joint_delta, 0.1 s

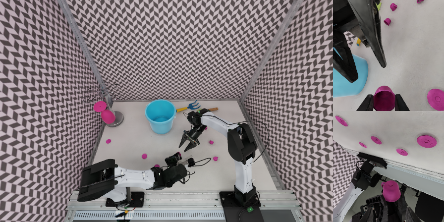R joints 30 119 94 -80 -53 39, 236 -14 140, -54 62 -57, -44 -79 -43, 38. L joints -76 81 32 10 -47 21, 197 12 123, 82 -35 -45, -57 -44 -69, 25. Camera -102 65 887, 64 2 -77, 0 -100 -2

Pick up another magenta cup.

R474458471530605522501 L507483528373567416493
